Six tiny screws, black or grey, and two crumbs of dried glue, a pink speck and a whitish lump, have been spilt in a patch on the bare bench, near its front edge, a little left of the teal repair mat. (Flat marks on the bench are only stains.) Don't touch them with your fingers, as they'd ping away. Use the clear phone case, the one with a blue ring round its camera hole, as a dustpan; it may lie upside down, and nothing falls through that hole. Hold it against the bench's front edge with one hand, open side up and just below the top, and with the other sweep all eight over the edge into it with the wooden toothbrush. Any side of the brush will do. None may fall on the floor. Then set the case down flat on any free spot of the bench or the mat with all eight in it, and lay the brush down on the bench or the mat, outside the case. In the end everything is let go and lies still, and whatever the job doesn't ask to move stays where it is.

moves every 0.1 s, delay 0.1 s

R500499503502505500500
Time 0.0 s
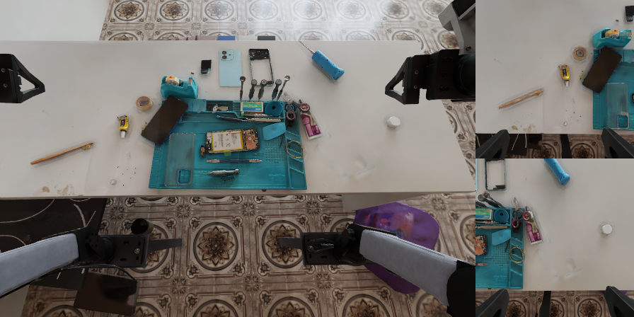C570 R583579311499588547600499503092 L405578309498588548600501502092

R501498506504509500500
R491502506506513500500
R480504504509515500500
R469505500510513500500
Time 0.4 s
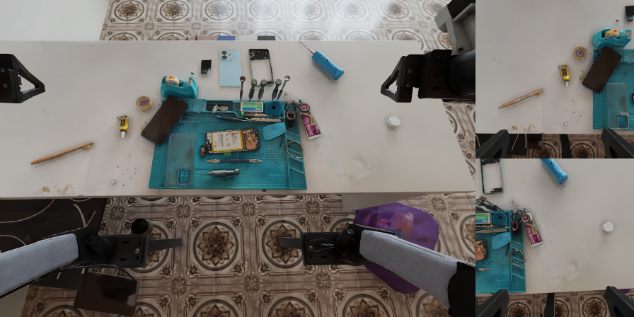C570 R582580312501588547600500498092 L405578309498588548600501502092

R467501497512513500500
R471499498512512500500
R471502499510511501500
R471503499510510501500
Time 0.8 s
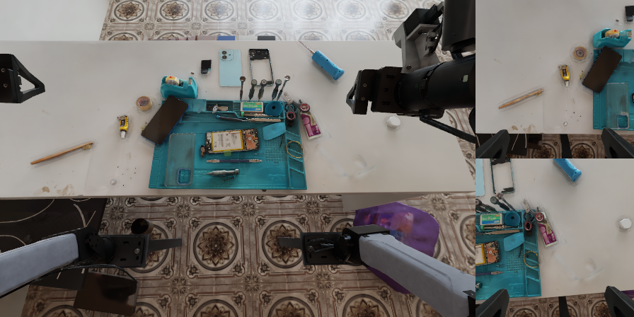C570 R567586310503586550600500494092 L405578309498588548600501502092

R468504498510509501500
R480499499509508501500
R481498500509508502500
R478499500510507502500
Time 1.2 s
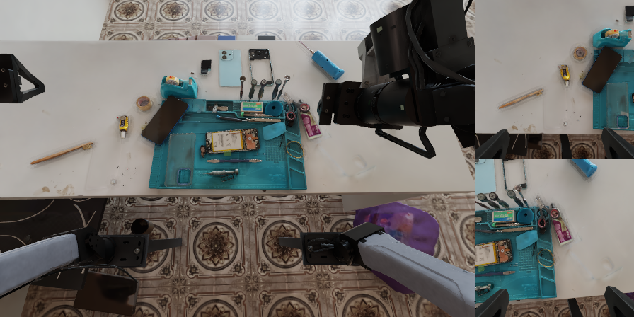C570 R556590308502585552600501494092 L405578309498588548600501502092

R467504497509505501500
R477501498508505501500
R478501500508506502500
R476505501507506501500
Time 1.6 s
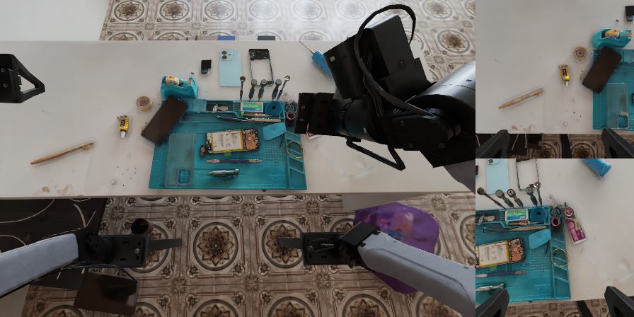C570 R545593306501583555600502495092 L405578309498588548600501502092

R465510498506503501500
R475508501505504500500
R476508501506505500500
R473507501507505501500
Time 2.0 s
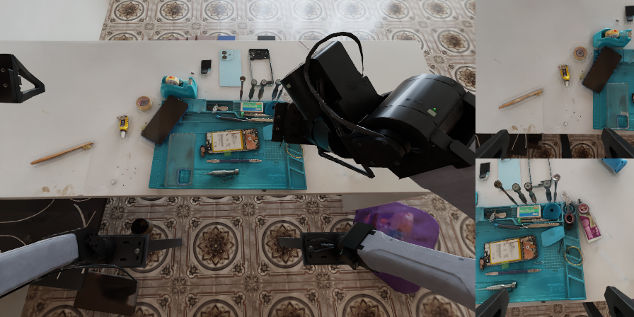C570 R535596304500582557600504495092 L405578309498588548600501502092

R465511498506503500500
R475508500505504500500
R476508501506505500500
R473507500507504500500
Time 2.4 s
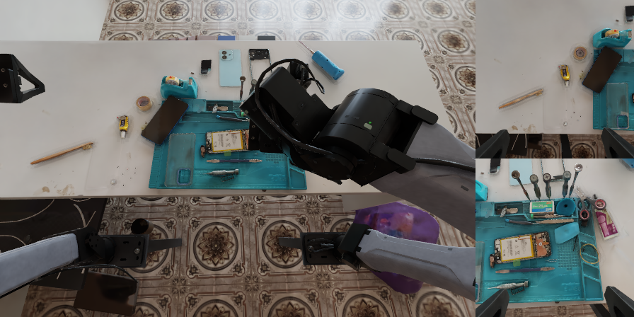C570 R525601302499581558600504497092 L405578309498588548600501502092

R465510497507503500500
R473507500506503500500
R473505501506504501500
R470502501508504502500
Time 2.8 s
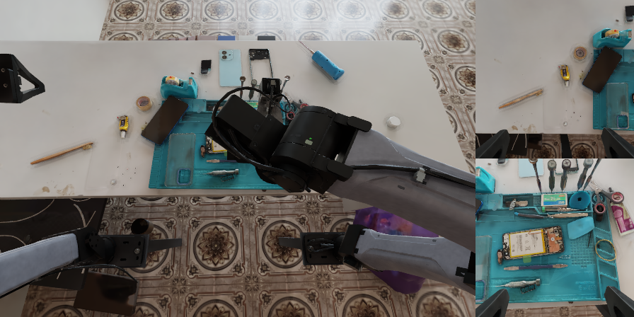C570 R515606299500581559600502498092 L405578309498588548600501502092

R462504499508502502500
R469499501508502502500
R470499503508503503500
R467499503508503503500
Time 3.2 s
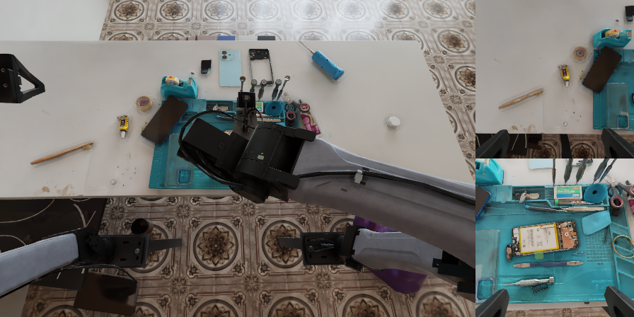C570 R505612297500580560600501499092 L405578309498588548600501502092

R460504500508502502500
R469502501507502502500
R471504501508503501500
R470504501508503502500
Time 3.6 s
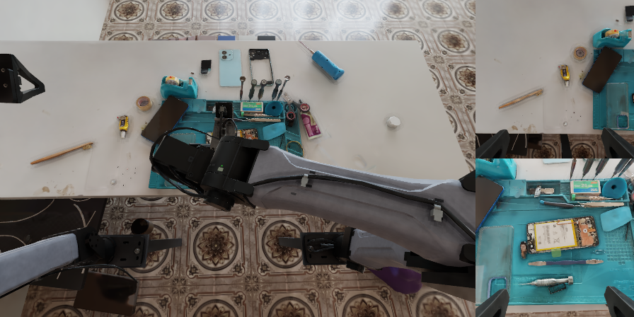C570 R496617295499579561600501500092 L405578309498588548600501502092

R462508500509502502500
R460514498508502500500
R461515498508502500500
R462514499508503500500
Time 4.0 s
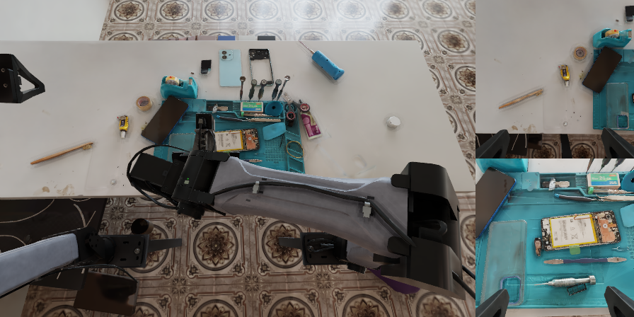C570 R485623294499577563600501500092 L405578309498588548600501502092

R465515498508502500500
R465516497508502499500
R468515497508502499500
R471513498508502499500
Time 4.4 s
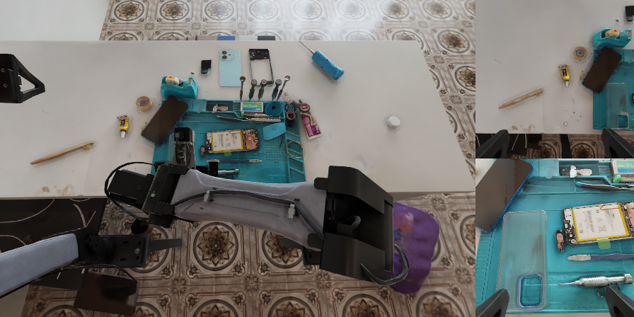C570 R473632292500576565600500500092 L405578309498588548600501502092

R476510498507501499500
R480507500507501499500
R484504500507501499500
R487503500506501498500
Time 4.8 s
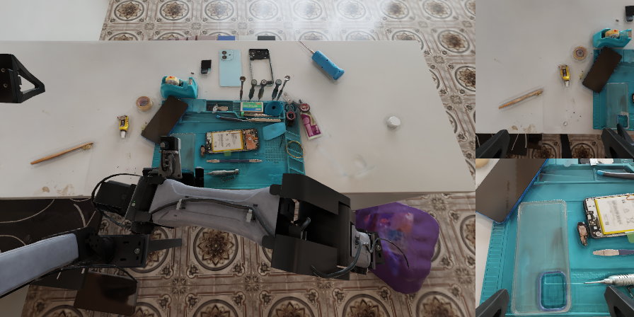C570 R465637290500575566600500501092 L405578309498588548600501502092

R491500501506501498500
R493499501506501498500
R495500501506501498500
R494501500505500497500
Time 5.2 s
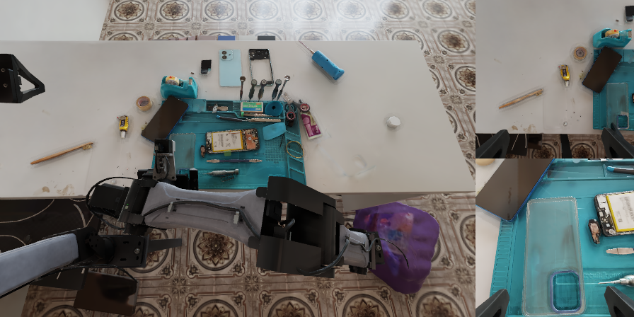C570 R462639290499574567600501501092 L405578309498588548600501502092

R493502500505500497500
R492501500505500497500
R495501500505500497500
R498499500505500497500
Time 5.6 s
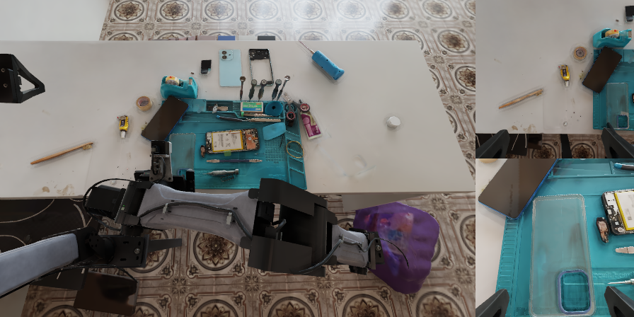C570 R459640290498574567600502501092 L405578309498588548600501502092

R501498500505500497500
R501498501505500497500
R501498501505500497500
R501497501505500497500
R501498500504500497500
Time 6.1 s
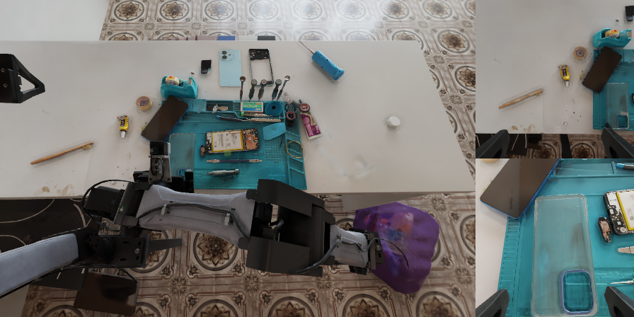C570 R459640290498574568600501501092 L405578309498588548600501502092

R501499501503501497500
R502499501
R504499501
R505500500
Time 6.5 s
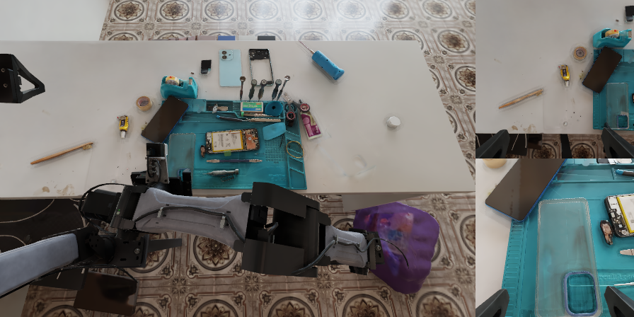C570 R458640290499571570600501501092 L405578309498588548600501502092

R504500500
hold
hold
hold
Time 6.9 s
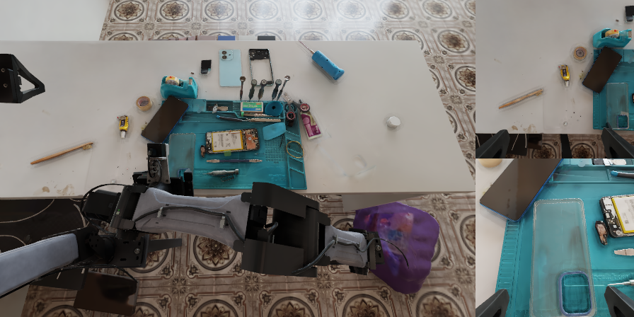C570 R459640290501571571600498501092 L405578309498588548600501502092

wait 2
R497502500500501503500
R495504499500502506500
R496511497500502505500
R497517496500501504500
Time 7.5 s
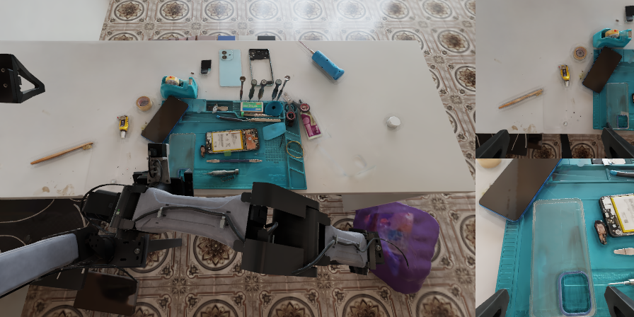C570 R459640290501571571600499499092 L405578309498588548600501502092

R498521495
R501524495
R501523496500499500500
R501521497
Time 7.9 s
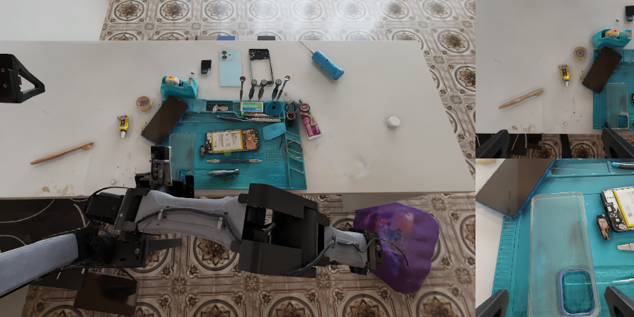C570 R459643289501571571600501499092 L405578309498588548600501502092

R500519498
R500517497
R501517498500499499500
R502517497
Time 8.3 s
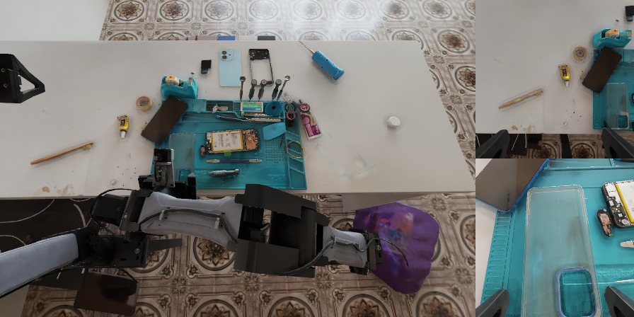C570 R460646289501571570600500499092 L405578309498588548600501502092

R502516497
R502513498
R500510498
R500510498
